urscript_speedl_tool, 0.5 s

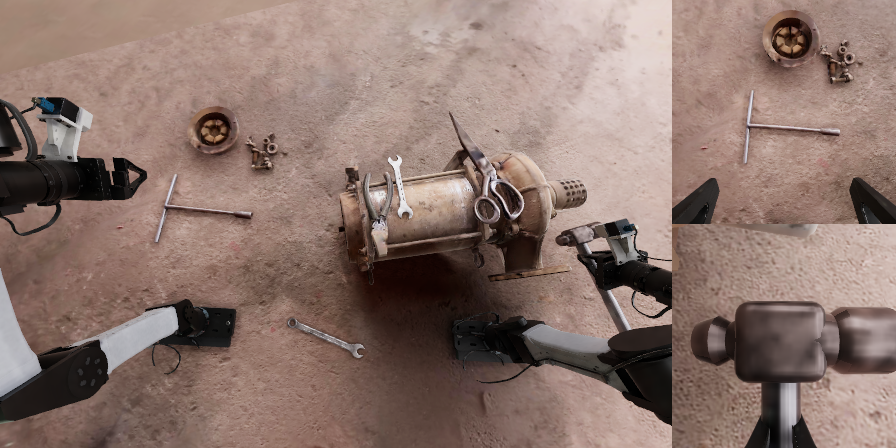R 594 691 91, -11 88 46, 96 -2 28, 14. L -415 461 214, 2 88 48, 100 0 -5, 95. Camera 774, -2 97 25, 100 2 0

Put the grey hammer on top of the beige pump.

speedl(in_tool([0.089, -0.023, -0.144, -0.16, 0.07, 0.12]), a=5) # right
rq_move(255) # right
speedl(in_tool([0.000, 0.000, 0.000, 0.00, 0.00, 0.00]), a=5) # left
rq_move(0) # left
